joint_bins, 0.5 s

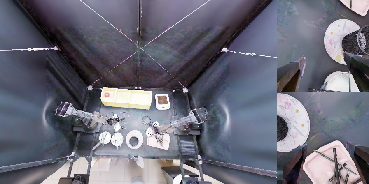R joints 18 -6 29 -19 52 73, -64 -104 139, 16 32 -93, 72 -69 -11, 59. L joints -10 -23 44 14 31 -45, -36 122 181, 1 -62 -78, -90 -34 26, 60. Camera -216 3 1248, 44 -1 -90, 2 -100 2

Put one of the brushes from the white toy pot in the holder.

143 121 131 163 166 110 253 108 130 111 120 189 95 255
